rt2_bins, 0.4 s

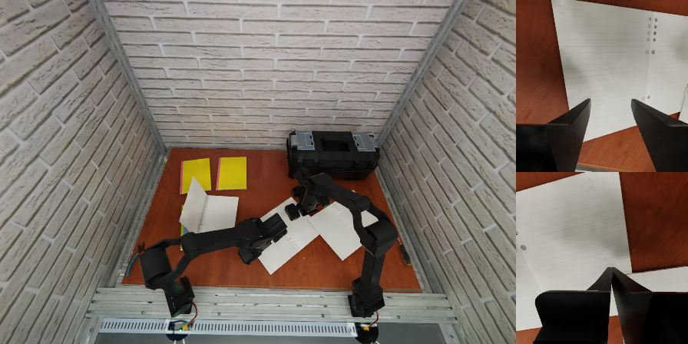R 339 -150 39, 5 3 -100, 41 -91 0, 0. L 196 16 58, 27 -22 -94, 54 -77 34, 48. Camera -122 52 890, 63 0 -78, 1 -100 1

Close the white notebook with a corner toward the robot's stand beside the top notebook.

0 128 128 128 128 128 128 255 83 126 116 129 143 133 113
